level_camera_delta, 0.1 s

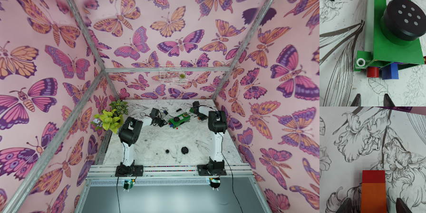R 466 865 592, 68 71 18, 25 0 -97, 55. L 55 833 500, 72 66 21, 49 -26 -83, 27. Camera 889, 0 76 65, 100 0 0

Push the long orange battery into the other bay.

R500505499499499501499 L500500500500500500499
